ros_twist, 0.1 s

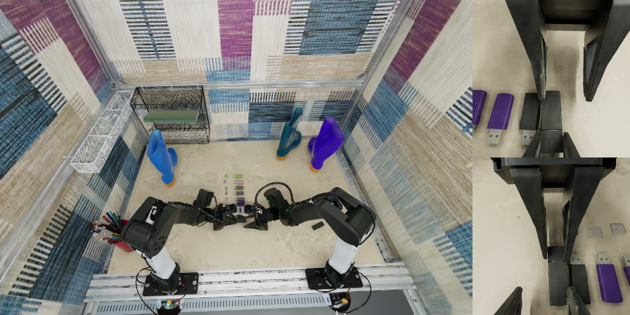R 223 11 31, 0 83 -55, 100 0 -1, 40. L 234 65 27, 3 -81 -58, -100 -4 0, 18. Camera -120 53 896, 64 -1 -77, -3 -100 -1

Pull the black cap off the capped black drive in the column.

right_twist: {linear: {x: 0.000, y: 0.000, z: 0.000}, angular: {x: 0.00, y: 0.00, z: 0.00}}
right_gripper: {position: 0.040}
left_twist: {linear: {x: 0.000, y: 0.000, z: 0.000}, angular: {x: 0.01, y: -0.03, z: 0.01}}
left_gripper: {position: 0.003}
